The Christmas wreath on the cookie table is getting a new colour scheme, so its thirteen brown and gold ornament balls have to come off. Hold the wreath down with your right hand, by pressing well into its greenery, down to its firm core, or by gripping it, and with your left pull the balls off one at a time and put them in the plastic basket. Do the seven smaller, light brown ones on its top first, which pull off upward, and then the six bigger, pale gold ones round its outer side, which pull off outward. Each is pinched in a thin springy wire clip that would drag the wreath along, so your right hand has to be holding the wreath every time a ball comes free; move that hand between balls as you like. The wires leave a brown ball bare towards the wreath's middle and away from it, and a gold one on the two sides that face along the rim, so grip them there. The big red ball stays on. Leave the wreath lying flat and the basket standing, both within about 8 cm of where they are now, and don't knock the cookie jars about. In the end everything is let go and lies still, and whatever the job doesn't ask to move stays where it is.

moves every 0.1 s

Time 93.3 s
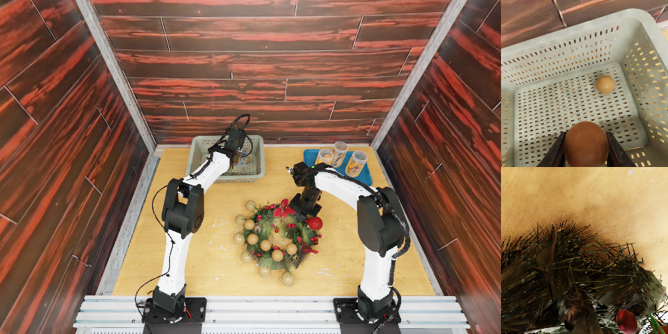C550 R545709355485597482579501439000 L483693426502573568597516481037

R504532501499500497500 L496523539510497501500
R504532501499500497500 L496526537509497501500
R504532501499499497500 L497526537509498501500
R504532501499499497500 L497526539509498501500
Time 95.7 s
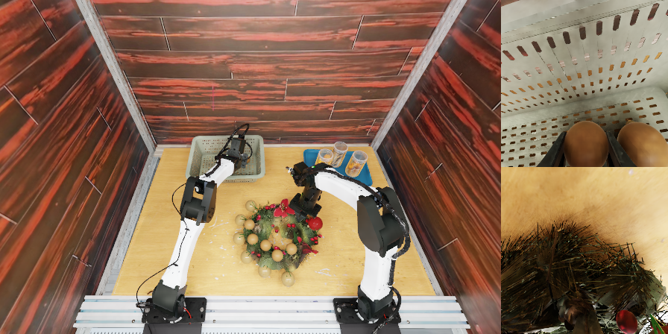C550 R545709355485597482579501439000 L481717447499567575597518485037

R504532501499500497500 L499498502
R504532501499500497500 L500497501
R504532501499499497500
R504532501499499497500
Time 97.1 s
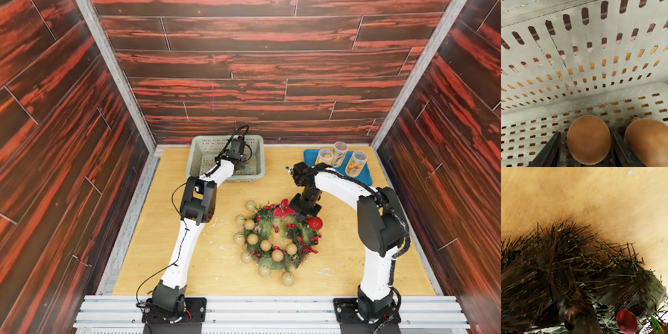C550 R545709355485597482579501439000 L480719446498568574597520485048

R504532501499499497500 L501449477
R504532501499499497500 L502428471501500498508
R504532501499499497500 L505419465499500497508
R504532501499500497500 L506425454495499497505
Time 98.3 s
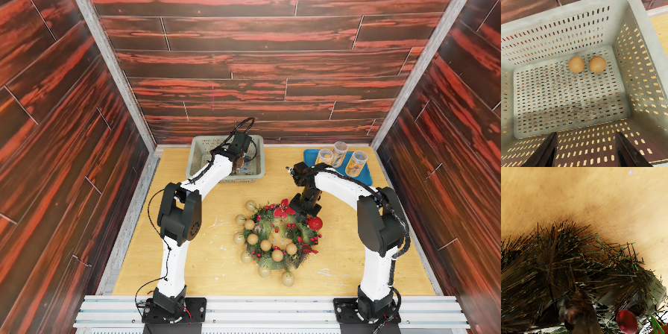C550 R545709355485597482579501439000 L485690412500578562598514483055

R504532501499499497500 L504487458494498498500
R504532501499499497500 L505487458494498497500
R504532501499500496500 L503491455493498497500
R504532501499500496500 L503495447490498498500
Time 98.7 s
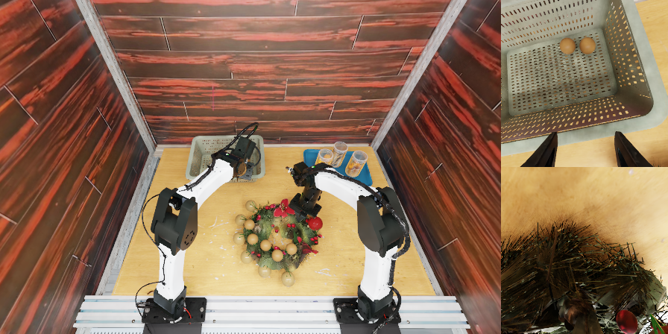C550 R545709355485597482579501439000 L488688401501582558598511483055

R504532501499499497500 L502493458492498498500
R504532501499499497500 L504492458492498498500
R504532501499499497500 L503494454492498498500
R504532501499500496500 L503496445490498498500
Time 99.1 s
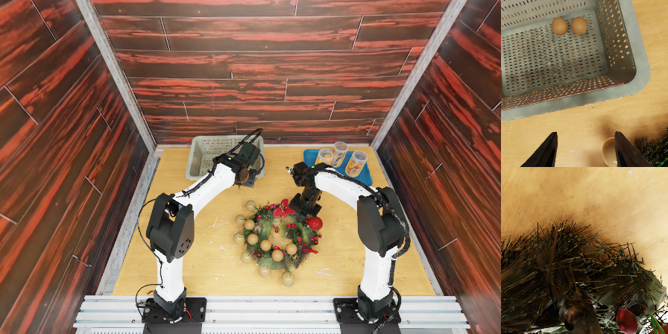C550 R545709355485597482579501439000 L491688390501585552598509483055

R504532501499500496500 L502494455492499498500
R504532501499499497500 L502493456492498498500
R504532501499499497500 L502495453491498498500
R504532501499499497500 L502498445489498498500
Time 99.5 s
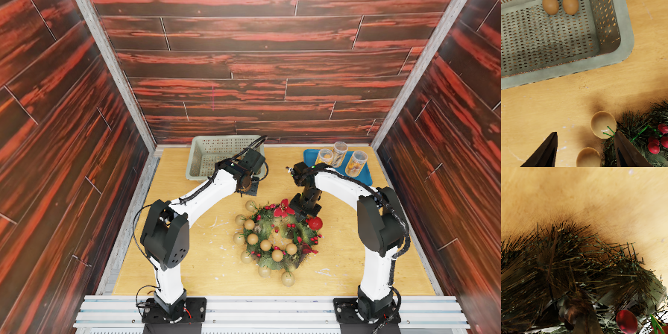C550 R545709355485597482579501439000 L493687379502588548598507482055

R504532501499499496500 L501497454491498498500
R504532501499500497500 L501497454491498498500
R504532501499499497500 L500498452491498498500
R504532501499499496500 L500501445490498499500
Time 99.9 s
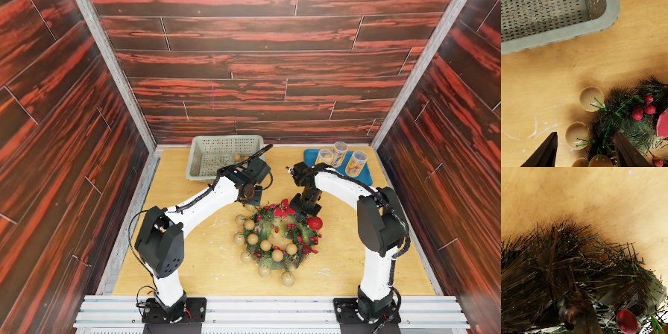C550 R545709355485597482579501439000 L496687367503590542598505482055

R504532501499499496500 L499499455492498499500
R504532501499499496500 L499506458492498499500
R504532501499499497500 L497515459492497499500
R504532501499499497500 L497521456491497499500
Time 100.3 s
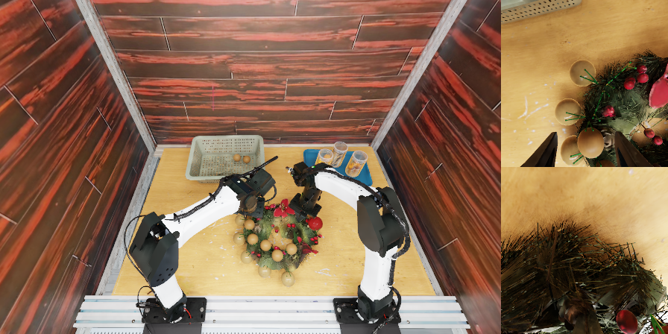C550 R545709355485597482579501439000 L497691356503593537598504482055

R504532501499499496500 L499513466494498498500
R504532501499500496500 L500511480497498497500
R504532501499499497500 L498511490499498497500
R504532501499499497500 L496515492498498498500
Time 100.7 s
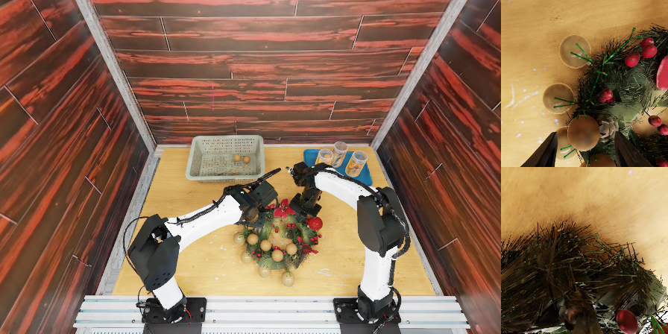C550 R545709355485597482579501439000 L498697350503594534598503482055

R504532501499499497500 L497514492498498498500
R504532501499499496500 L498511493
R504532501499499496500 L498509493
R504532501499499496500 L497509493
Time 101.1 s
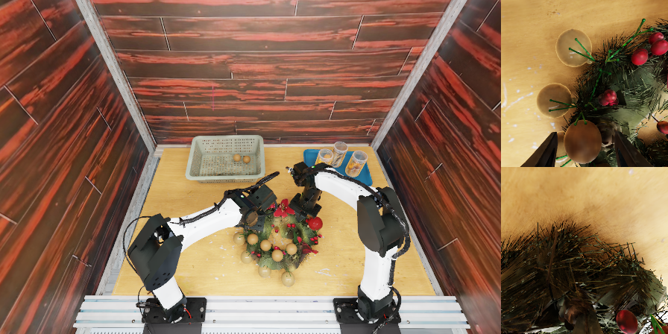C550 R545709355485597482579501439000 L498700350504594535598502483055

R504532501499499497500 L497509493
R504532501499499497500 L496511492
R504532501499499496500 L496512492
R504532501499499496500 L496510492497500501500
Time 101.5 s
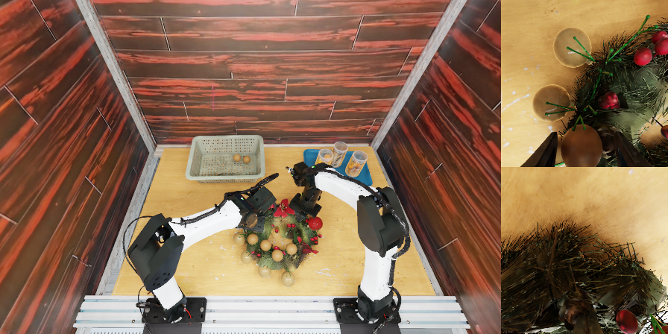C550 R545709355485597482579501439000 L498702350505593535599501483055

R504532501499500496500 L496507492497500501500
R504532501499499496500 L496505492497500501500
R504532501499499497500 L494506491496500501500
R504532501499499497500 L494506491496499502500
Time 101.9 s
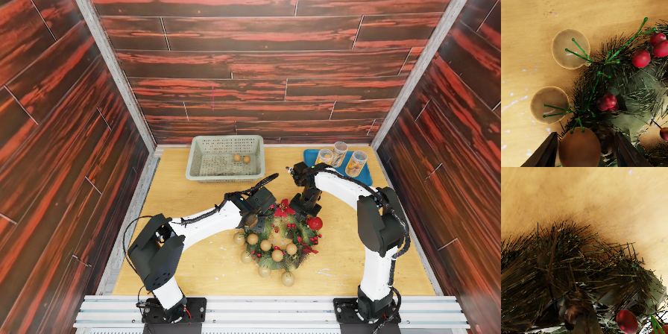C550 R545709355485597482579501439000 L499703351506593536599500483055

R504532501499499497500 L494506490496500502500
R504532501499499496500 L495504492496500502500
R504532501499499496500 L494503493497499502500
R504532501499500496500 L496501495
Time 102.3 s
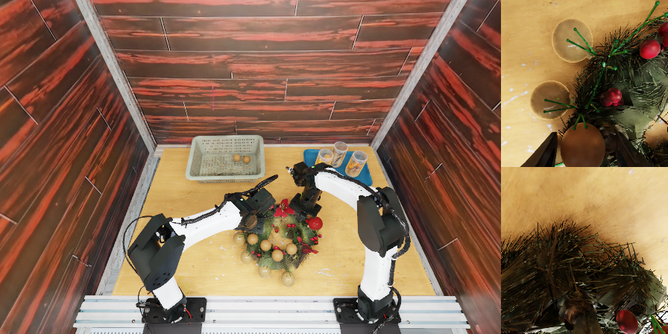C550 R545709355485597482579501439000 L498704349505594533599501483055

R504532501499499497500 L497500497
R504532501499499497500 L498500499
R504532501499499496500
R504532501499499496500
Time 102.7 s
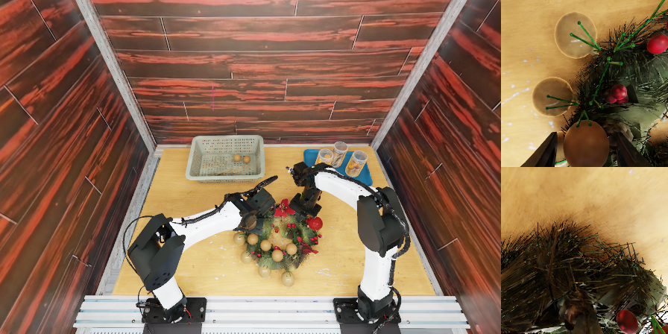C550 R545709355485597482579501439000 L497704348504595532599502484055

R504532501499499496500
R504532501499499497500
R504532501499499496500
R504532501499499496500
R504532501499499496500
R504532501499499496500
R504532501499499497500
R504532501499499497500
R504532501499499496500 L501499500500500499495
R504532501499499496500 L501499500500500499495
R504532501499499496500 L501499500500500499490
R504532501499499496500 L501499500500501499490
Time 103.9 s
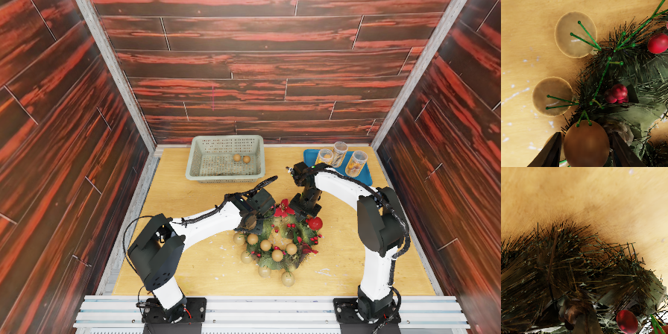C550 R545709355485597482579501439000 L497704348504595532599502484046

R504532501499499496500 L501498500500501499490
R504532501499499497500 L501498500500500499490
R504532501499499497500 L501498501501501499490
R504532501499499496500 L501498501501501500490
